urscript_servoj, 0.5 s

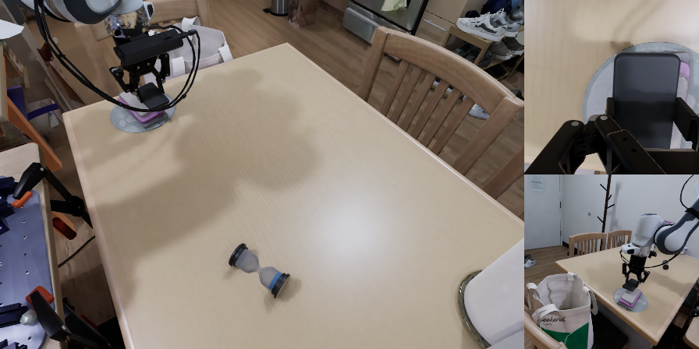R joints 25 21 8 -132 -4 153 -64, 438 283 64, -1 0 -100, -98 -17 1, 57. Camera 372 -423 533, 31 55 -78, 87 -49 -1
servoj([0.4337, 0.3613, 0.1319, -2.3074, -0.0656, 2.6671, -1.1218])
rq_move(88)

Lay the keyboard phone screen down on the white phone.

servoj([0.4755, 0.3284, 0.1522, -2.3351, -0.0833, 2.6655, -1.0798])
rq_move(203)
